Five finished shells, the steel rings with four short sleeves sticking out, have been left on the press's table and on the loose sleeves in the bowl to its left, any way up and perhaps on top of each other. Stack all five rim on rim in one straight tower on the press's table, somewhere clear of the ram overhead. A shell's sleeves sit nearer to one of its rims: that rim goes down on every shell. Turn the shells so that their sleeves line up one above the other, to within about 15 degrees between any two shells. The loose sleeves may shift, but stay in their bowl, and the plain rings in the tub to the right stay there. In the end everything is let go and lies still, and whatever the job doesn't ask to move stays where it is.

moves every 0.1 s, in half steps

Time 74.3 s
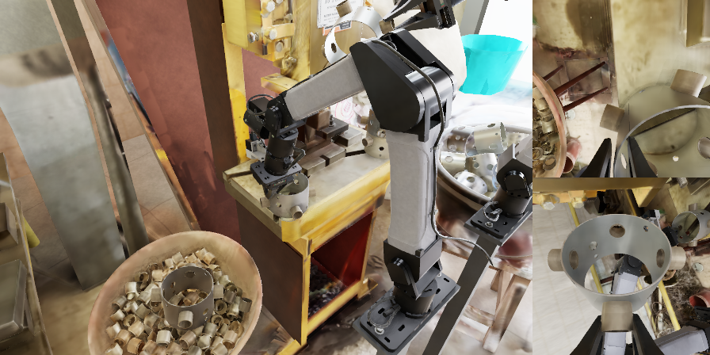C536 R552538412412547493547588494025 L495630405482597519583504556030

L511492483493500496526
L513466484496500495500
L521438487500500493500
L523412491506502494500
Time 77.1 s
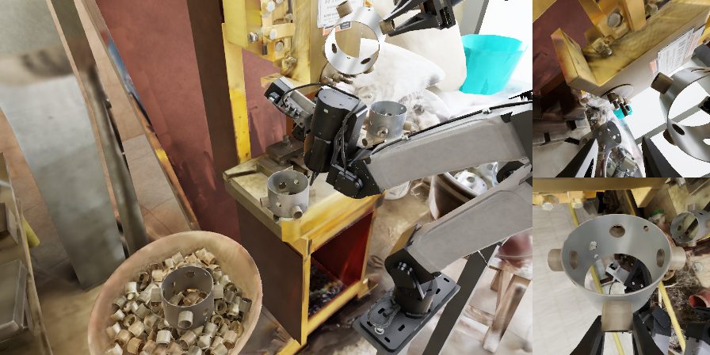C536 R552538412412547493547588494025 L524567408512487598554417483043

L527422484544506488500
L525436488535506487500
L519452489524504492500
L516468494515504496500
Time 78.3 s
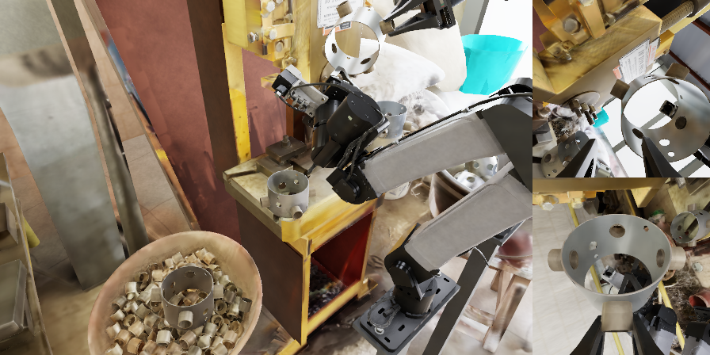C536 R552538412412547493547588494025 L529558408516471594546418466043

hold
hold
hold
hold
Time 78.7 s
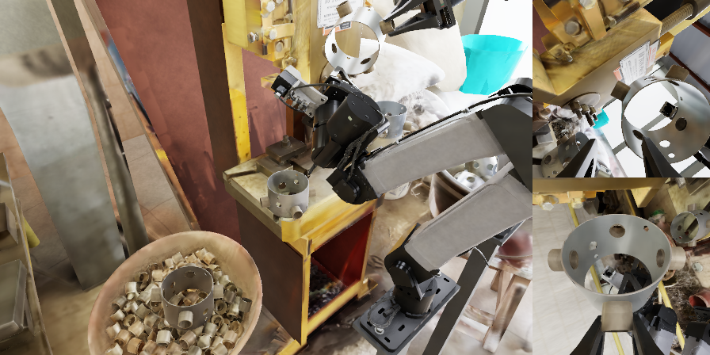C536 R552538412412547493547588494025 L529558408515470594546418466043

L497492508
L494484516501496503500
L499476531
L502472540497496501500
L499472533
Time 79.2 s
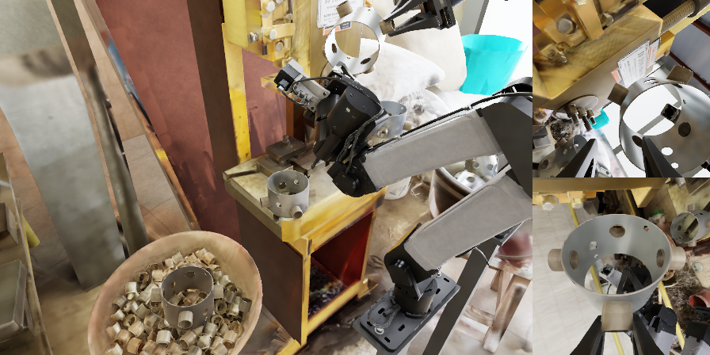C536 R552538412412547493547588494025 L530557411516470594547418466043

L497482529497496498500
L496490528
L499490531497500498500
L497490527
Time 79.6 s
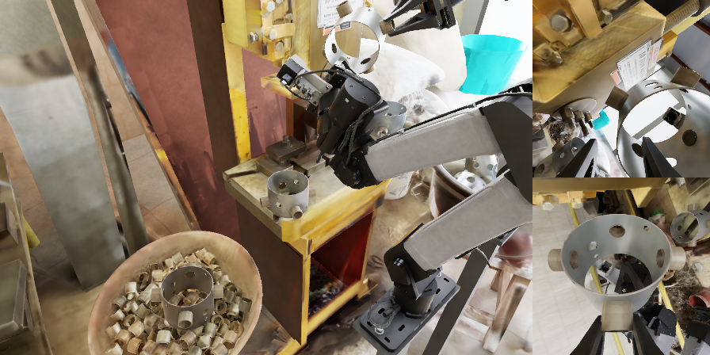C536 R552538412412547493547588494025 L531556414515470594546418467043

L495490526
L498492525497502498500
L501490524
L502490523
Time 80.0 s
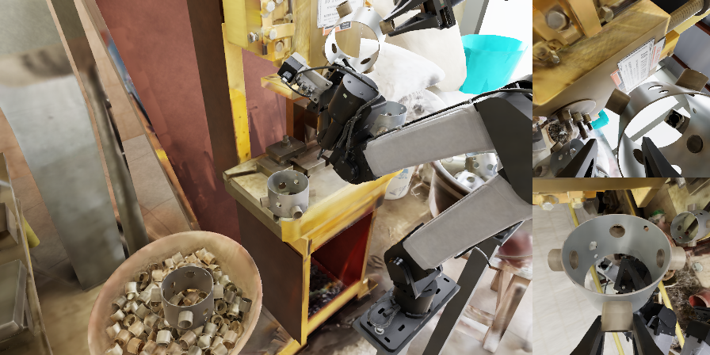C536 R552538412412547493547588494025 L532556417515471594545417467043

L503490521498504499500
L501490517
L497490515
L497490512
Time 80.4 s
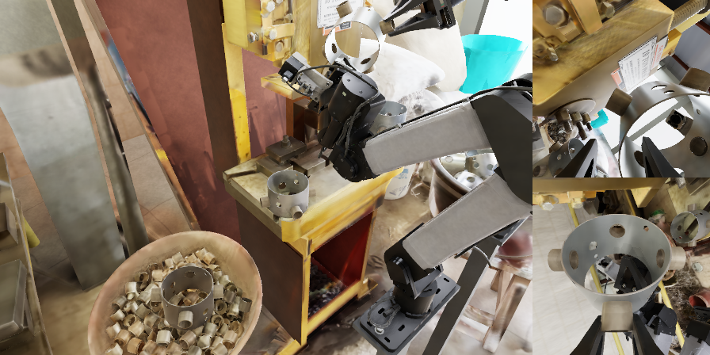C536 R552538412412547493547588494025 L532556418516471594545417467043

L498488511
L498488511
L498488511
L499492509
L498500506
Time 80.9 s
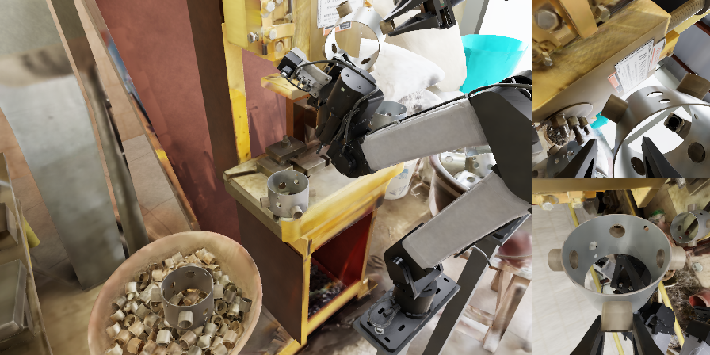C536 R552538412412547493547588494025 L532554419516471594545417466043

L501504503
hold
hold
hold
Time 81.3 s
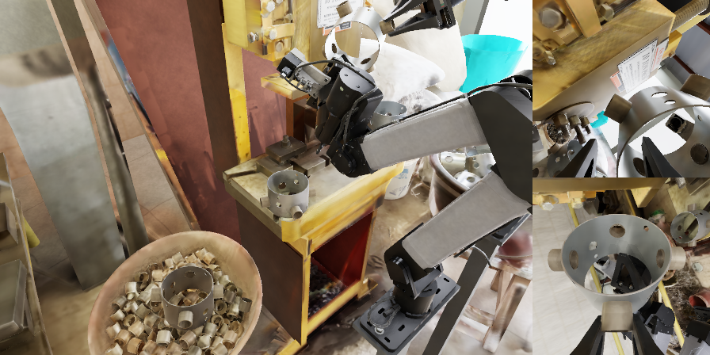C536 R552538412412547493547588494025 L532555419516471595544417467043

hold
L503498499502500501460
L503498499502500501460
L501498498502500501478
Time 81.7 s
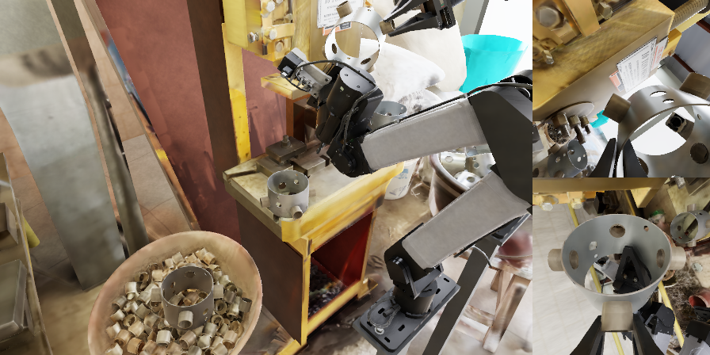C536 R552538412412547494547588494025 L532555419516471594545417467007

L498498499500500500493
L498498499500500500493
L498498499500500500493
R501510498498500496531
R503522499494500491531
R520514492496496492526
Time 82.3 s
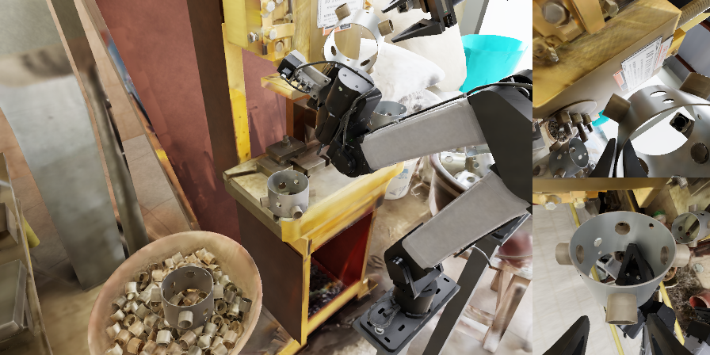C536 R553538412412546494547588495054 L532556420516473595544416468007

R533510483495490489500 L501490496
R555502479499488490500 L504482493508500503493
R574494479499486490500 L504478493509500504493
R579510493512484489500 L501486491503498507493
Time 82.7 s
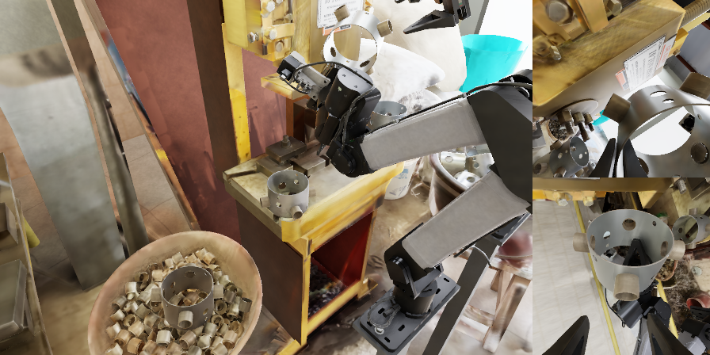C536 R559533413410544495544590501055 L532556420516474595543415469007

R577532503524480485500 L495494489495498511493
R562570512526478479500 L492512490487498513493
R548592518524476475500 L489522488480496516493
R534594510514478476500 L495518489483498515493
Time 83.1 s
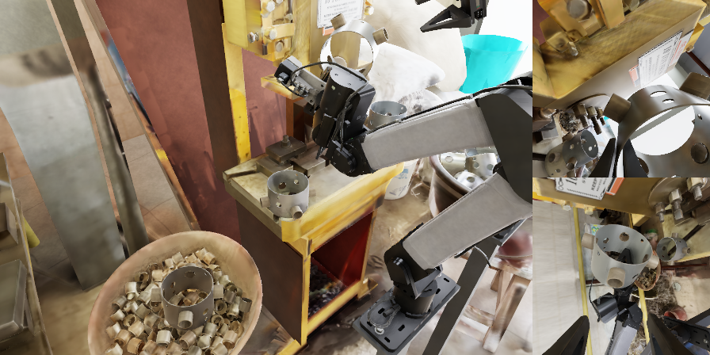C536 R569537419412547501546586520055 L530561419516483597546414477007

R529600514515478477500 L494528487477498516493
R528598519520478480500 L491538484471498519493
R526586515517482482500 L491532482475496517493
R524584518519482482500 L494536477472498517493
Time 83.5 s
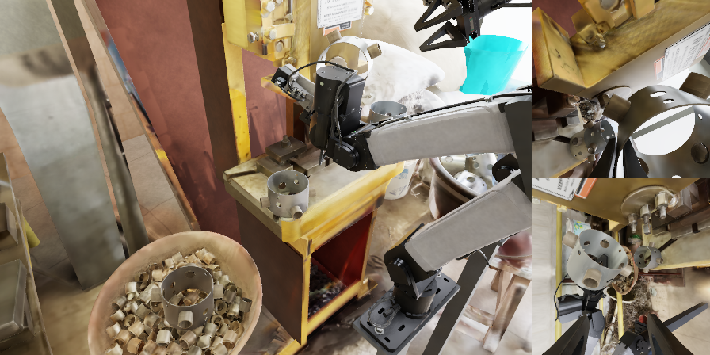C536 R573548424415553504551579535055 L528567418514498599550414491007

R523586523523480484500 L497542472469500518493
R521584526522482486500 L500536471472502517493
R523584530523482487500 L502536468471502519493
R525582531525480488500 L504538464469502518493
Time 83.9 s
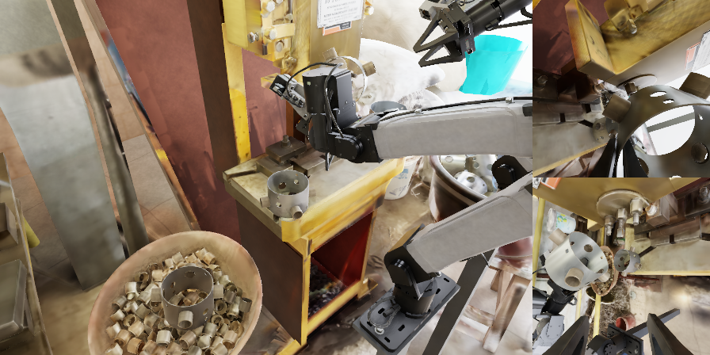C536 R577559430419558508554568549055 L526575415511516598555417507007

R526578529523480487500 L503534463472502517493
R527580528523480487500 L501534462472500517493
R529582529523480487500 L499538461469500518493
R529582529519482486500 L500534464470500516493
